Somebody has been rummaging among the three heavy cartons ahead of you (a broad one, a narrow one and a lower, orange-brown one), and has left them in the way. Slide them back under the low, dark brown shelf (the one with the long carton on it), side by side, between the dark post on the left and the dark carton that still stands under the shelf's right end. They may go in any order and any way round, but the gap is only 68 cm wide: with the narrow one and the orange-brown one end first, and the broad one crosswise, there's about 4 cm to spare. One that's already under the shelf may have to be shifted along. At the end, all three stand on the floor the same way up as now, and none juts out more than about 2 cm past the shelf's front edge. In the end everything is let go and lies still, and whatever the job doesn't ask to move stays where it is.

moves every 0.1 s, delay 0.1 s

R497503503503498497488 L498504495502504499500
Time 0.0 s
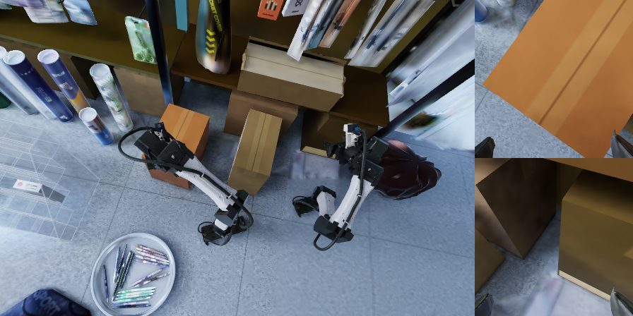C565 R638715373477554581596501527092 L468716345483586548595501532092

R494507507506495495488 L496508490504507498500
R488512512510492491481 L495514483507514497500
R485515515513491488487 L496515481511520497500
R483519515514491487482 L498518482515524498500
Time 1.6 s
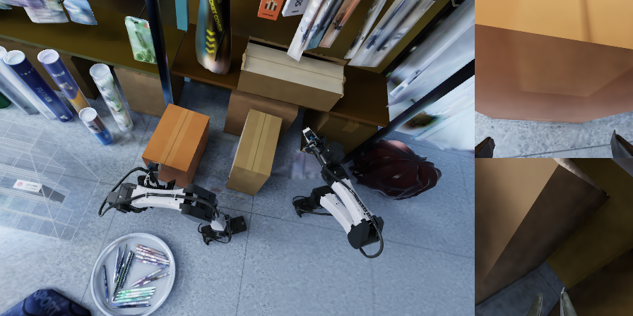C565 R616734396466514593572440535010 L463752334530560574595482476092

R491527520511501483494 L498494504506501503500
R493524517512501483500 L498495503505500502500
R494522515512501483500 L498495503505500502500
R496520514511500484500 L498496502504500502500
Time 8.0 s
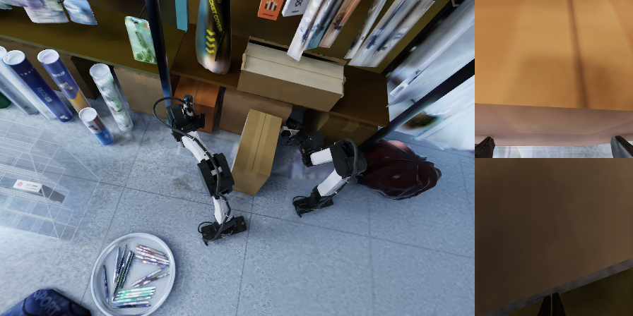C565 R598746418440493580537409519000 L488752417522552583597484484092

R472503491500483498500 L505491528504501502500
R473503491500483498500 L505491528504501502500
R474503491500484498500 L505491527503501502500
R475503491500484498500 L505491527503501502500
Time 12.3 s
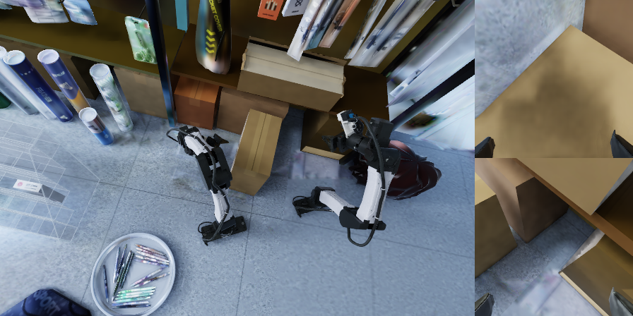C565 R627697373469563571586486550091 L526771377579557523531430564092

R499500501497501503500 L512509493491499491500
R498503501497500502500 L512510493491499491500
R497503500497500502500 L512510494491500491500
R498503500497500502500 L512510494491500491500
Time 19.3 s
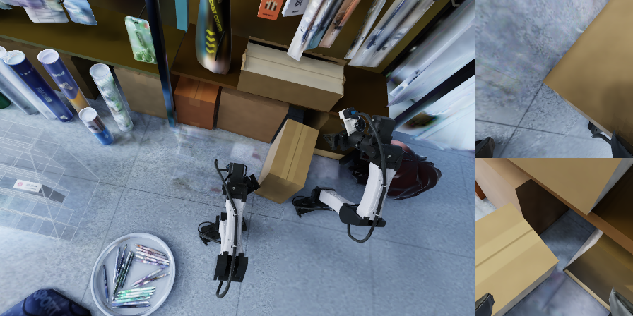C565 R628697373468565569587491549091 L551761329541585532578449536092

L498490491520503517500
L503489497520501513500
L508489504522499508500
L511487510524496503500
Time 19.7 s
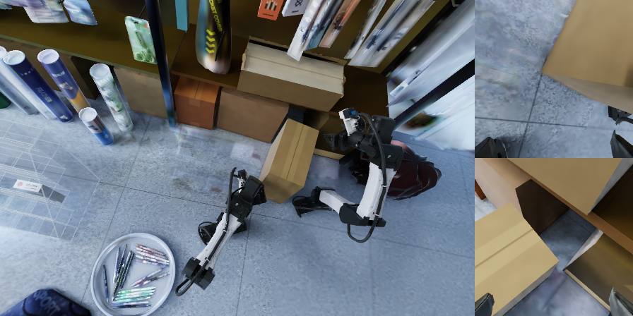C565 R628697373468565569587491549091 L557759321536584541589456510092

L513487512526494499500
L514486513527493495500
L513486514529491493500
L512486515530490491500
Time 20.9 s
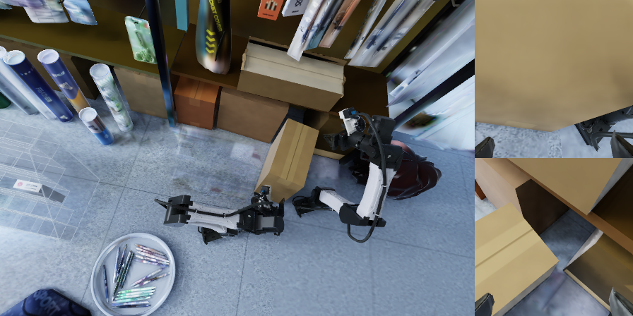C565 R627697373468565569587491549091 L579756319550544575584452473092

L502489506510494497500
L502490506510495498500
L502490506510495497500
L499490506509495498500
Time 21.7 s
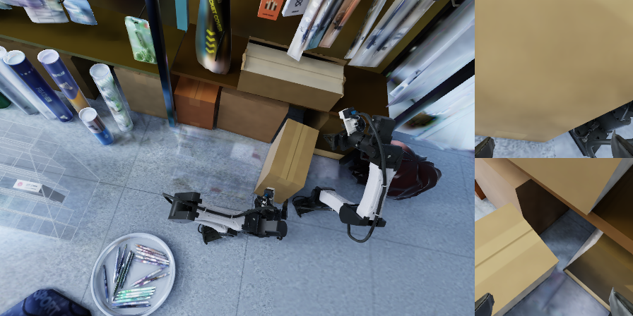C565 R628697373468565569587491549091 L582756319549537579583453470092

L496491506505496498500
L496492506504496498500
L497494504502497498500
L498496502
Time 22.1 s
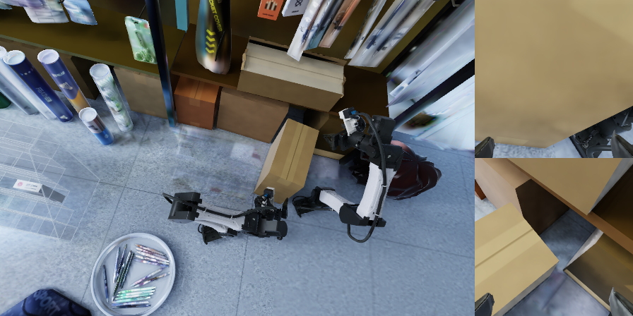C565 R628697373468565569587491549091 L581754320548533581583454470092

L499498501
hold
hold
hold
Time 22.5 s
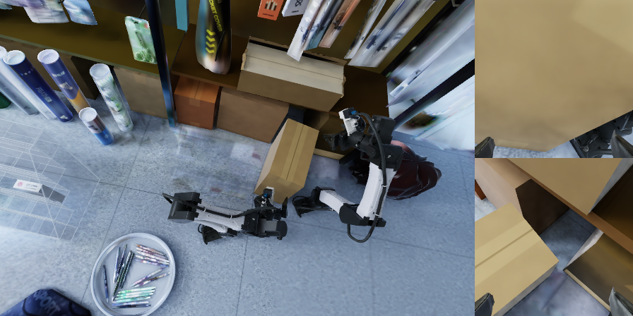C565 R628697373468565569587491549091 L581753320547532582583453471092

hold
L503500508
L507500516
L506502518501501503500
L506507514501503507500
L507505512502502507500
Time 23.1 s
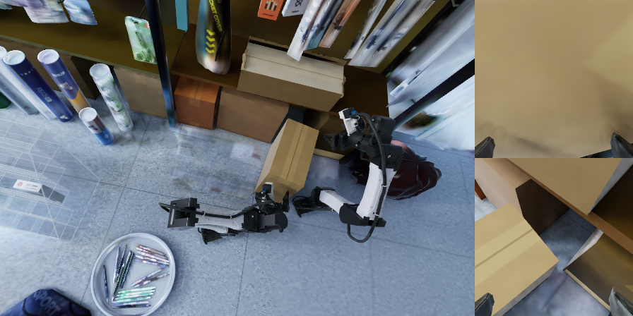C565 R628697373468565569587491549091 L582751326545529584581447475092

L507503515502499506500
L510502520503497506500
L514501525503495505500
L517500532504494505500
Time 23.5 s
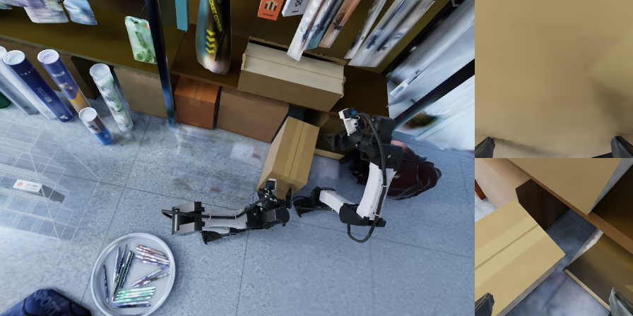C565 R628697373468565569587491549091 L586751330544529585582449475092

L520499536504494505500
L521497540504494506500
L521496542504495505500
L516495534504496504500
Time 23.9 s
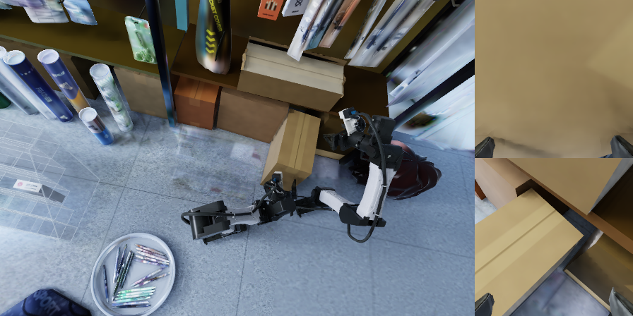C565 R628697373468565569587491549091 L592752341538526589584450479092

L516495535504497504500
L516495539504497504500
L515495536504497504500
L515494538504498503500
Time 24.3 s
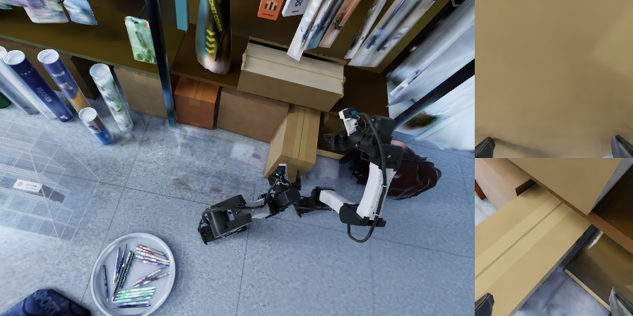C565 R628697373468565569587491549091 L597753351533525591586453481092

L516493541504498502500
L515493538504499502500
L515493541504499502500
L515493544505499502500
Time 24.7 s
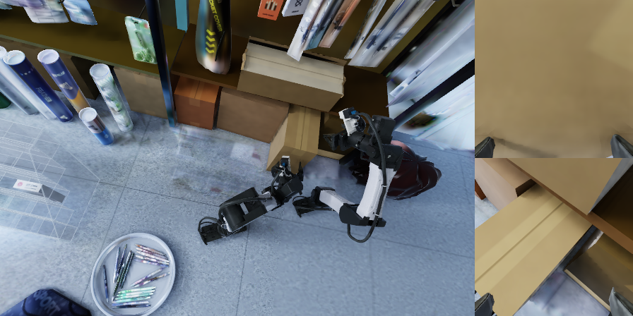C565 R628697373468565569587491549091 L600754361530522593588455483092

L514492539504499502500
L514492542504499502500
L514492545505499501500
L513492542505499500500
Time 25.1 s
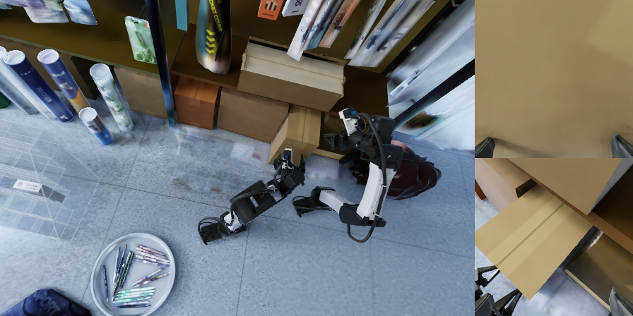C565 R628697373468565569587491549091 L604754371527520594589457483092

L513492544505499501500
L513492546505498501500
L512492542505498501500
L510492541505498501500
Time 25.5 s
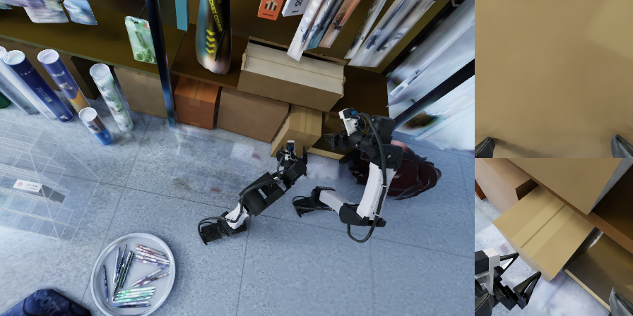C565 R628697373468565569587491549091 L607755382525518595589458484092

L508493538504498501500
L508493537504499501500
L506493534504499500500
L504493530504499500500
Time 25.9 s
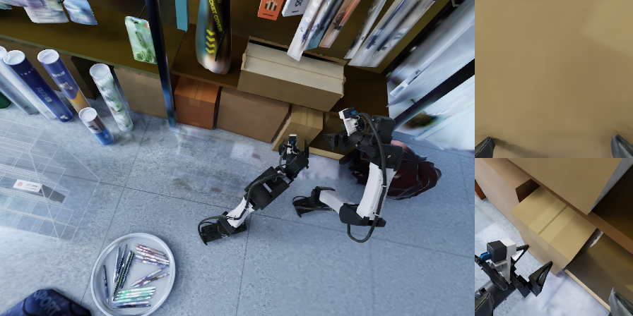C565 R628697373468565569587491549091 L610755391523516596590459485092

L504493527503499500500
L503493525503499500500
L503493524503499500500
L502493524503499500500
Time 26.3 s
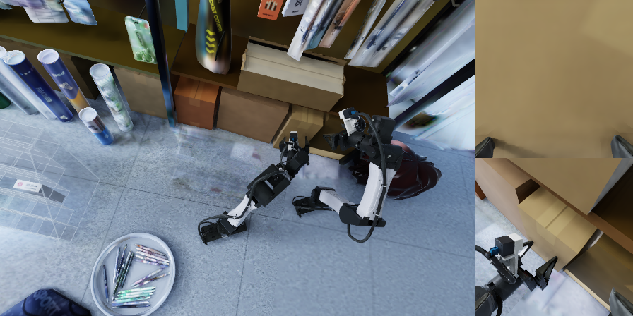C565 R628697373468565569587491549091 L611755395522515596590460485092

L502493524503499500500
L502493524503499500500
L501493522503499500500
L500493519
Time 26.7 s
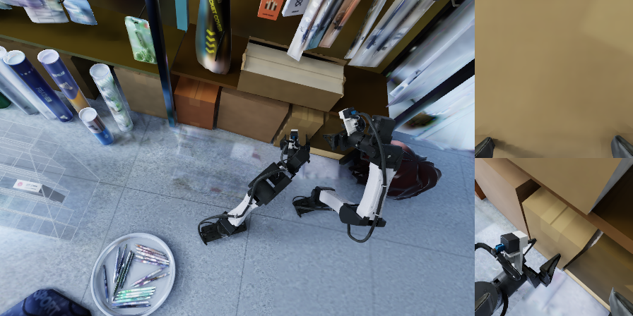C565 R628697373468565569587491549091 L612755397521514597591460486092

L500493517
L499493516
L499493516
L499493516
L500493516
L500493516
L491493504501500500500
L483492491500500500500
L471487486
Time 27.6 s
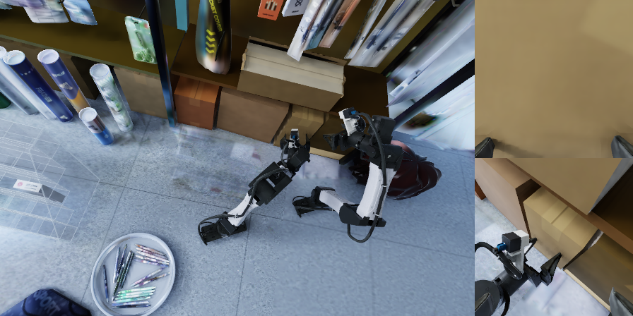C565 R628697373468565569587491549091 L611755397521514597591461486092

L464479483
L471475487501501499500
L472477487
L474481487500503499500
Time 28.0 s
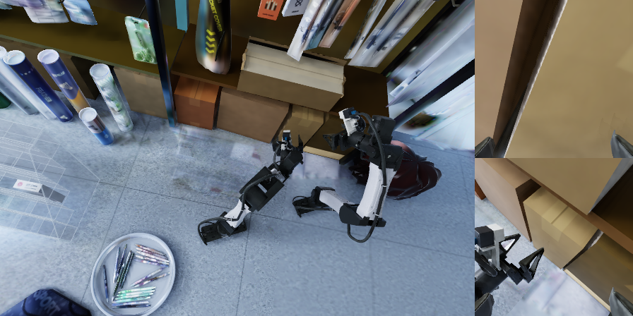C565 R628697373468565569587491549091 L600750393518515597591461489092

L475484488500504500500
L487487492501504499500
L491490493501504500500
L492494492500505501500
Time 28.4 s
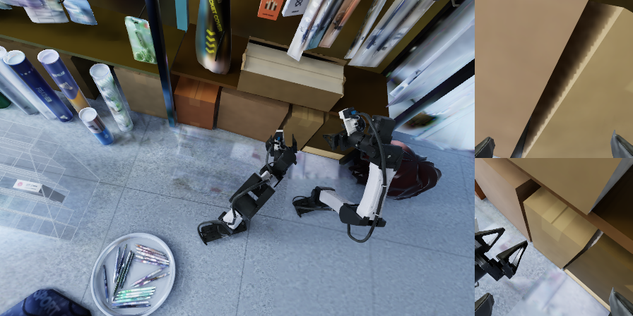C565 R628697373468565569587491549091 L591746390517514598591460490092

L489493492501504501500
L491491494501504500500
L494493494501504501500
L496495495501504501500
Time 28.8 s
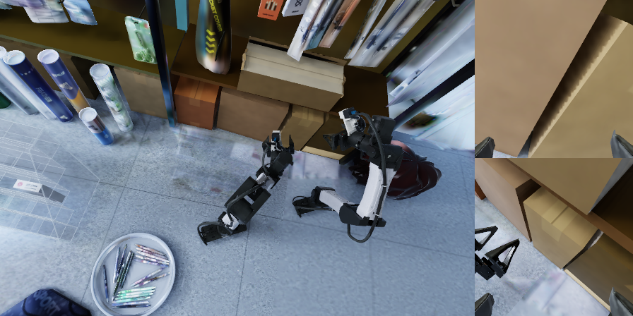C565 R628697373468565569587491549091 L586744388517514598591460490092

L496495495501504501500
L496496495500504501500
L496495495500504501500
L499495496501504501500
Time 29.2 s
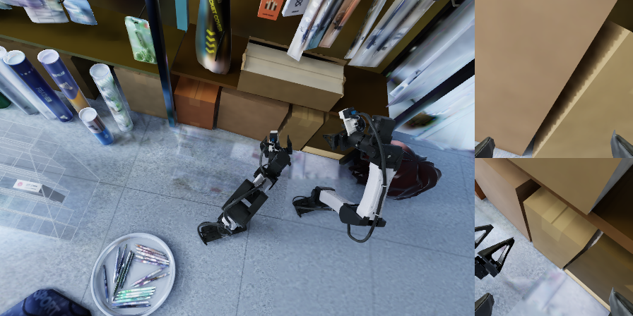C565 R628697373468565569587491549091 L584743387517514598591460490092

L501497497501504501500
L502499498500504501500
L503498498500504501500
L503497498501504501500
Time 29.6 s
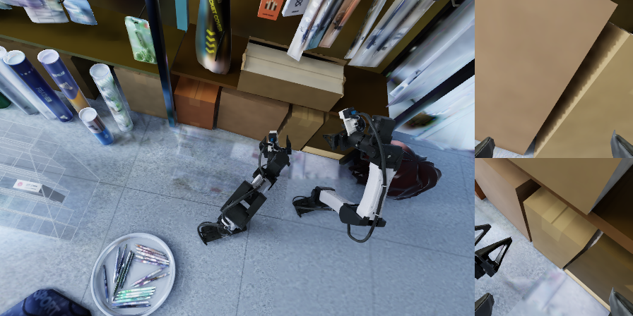C565 R628697373468565569587491549091 L583743386517514597591460490092

L503497498501504500500
L502498499
L502498499
L502498499
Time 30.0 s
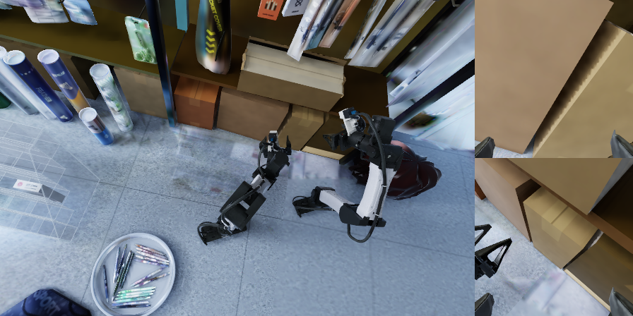C565 R628697373468565569587491549091 L584742386520514597591460487092

hold
hold
hold
hold
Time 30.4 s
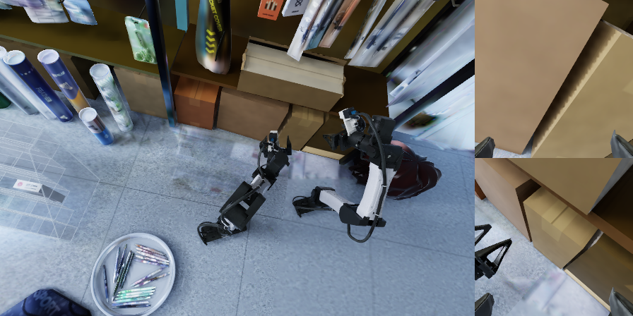C565 R628697373468565569587491549091 L584742386521514597591460486092

hold
hold
hold
hold
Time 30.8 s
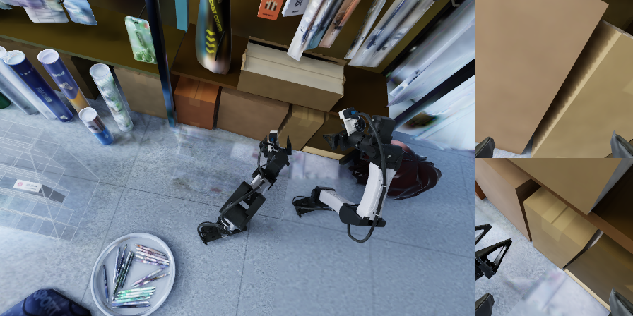C565 R628697373468565569587491549091 L584742386521514597591460486092

hold
hold
hold
hold
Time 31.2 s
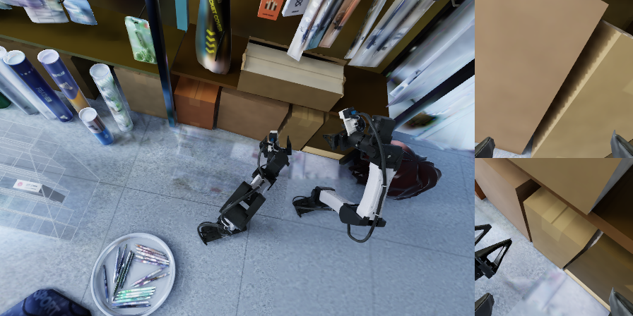C565 R628697373468565569587491549091 L584742386521514597591460486092

hold
hold
hold
hold
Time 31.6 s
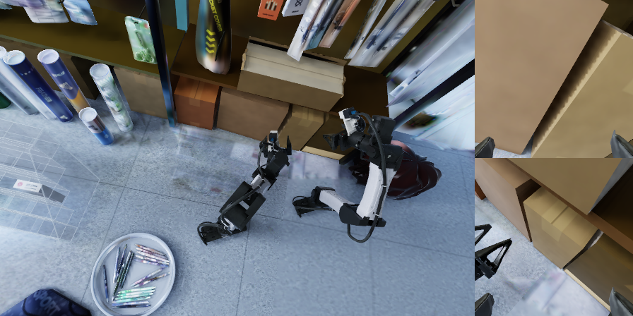C565 R628697373468565569587491549091 L584742386521514597591460486092

done
